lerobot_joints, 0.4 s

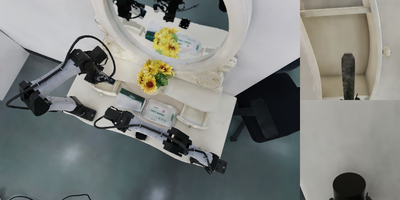R joints 87 139 122 -62 2 6, 30 116 191, 3 18 -98, 99 -16 0, 27. L joints -23 75 63 -78 2 70, 191 318 299, 1 -3 -100, -100 5 -1, 8. Camera -33 -76 1238, 22 10 -97, 36 -93 -1
{"right_j1.pos": 87.0, "right_j2.pos": 139.5, "right_j3.pos": 121.8, "right_j4.pos": -62.0, "right_j5.pos": 1.7, "right_j6.pos": 6.4, "right_grip.pos": 29, "left_j1.pos": -22.6, "left_j2.pos": 74.7, "left_j3.pos": 63.4, "left_j4.pos": -77.8, "left_j5.pos": 1.7, "left_j6.pos": 70.5, "left_grip.pos": 9}

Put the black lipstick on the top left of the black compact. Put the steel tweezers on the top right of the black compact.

{"right_j1.pos": 87.2, "right_j2.pos": 141.1, "right_j3.pos": 120.2, "right_j4.pos": -61.6, "right_j5.pos": 2.2, "right_j6.pos": 7.2, "right_grip.pos": 47, "left_j1.pos": -22.6, "left_j2.pos": 74.7, "left_j3.pos": 63.4, "left_j4.pos": -77.8, "left_j5.pos": 1.7, "left_j6.pos": 70.5, "left_grip.pos": 0}
